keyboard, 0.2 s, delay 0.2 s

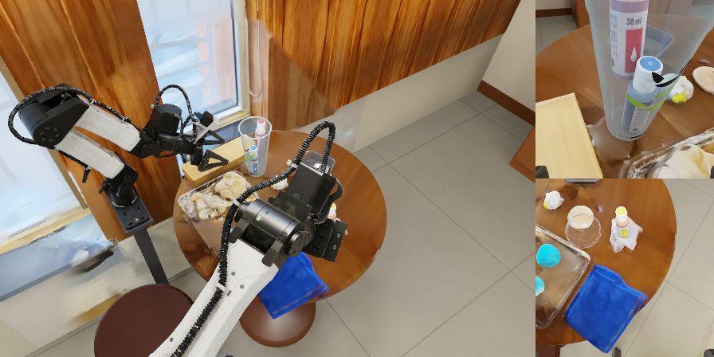R 72 629 415, 26 79 56, 91 0 -42, 94. L -136 845 824, 92 38 12, 18 -11 -98, 94. Camera 944, 0 76 65, 100 0 0

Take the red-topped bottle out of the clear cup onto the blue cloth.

R> a4 w5 q1 L> d1 f1 l1
